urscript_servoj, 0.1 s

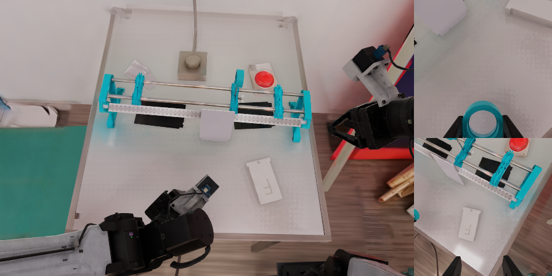R joints -13 73 78 -79 -27 -32, 255 -290 239, 34 40 -85, 43 -87 -23, 42. L joints -76 91 44 -11 -29 -18, 166 -13 60, 59 -33 -73, -68 -70 -23, 39. Camera 11 -17 701, 43 -6 -90, -3 -100 5
servoj([-0.2289, 1.2703, 1.3650, -1.3865, -0.4751, -0.5612]) # right
rq_move(142) # right
servoj([-1.3241, 1.5821, 0.7660, -0.1926, -0.5101, -0.3225]) # left
rq_move(151) # left

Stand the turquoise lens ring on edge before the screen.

servoj([-0.1828, 1.2791, 1.2640, -1.3524, -0.6476, -0.7609]) # right
rq_move(143) # right
servoj([-1.3579, 1.6374, 0.7637, 0.0978, -0.6757, -0.1061]) # left
rq_move(179) # left
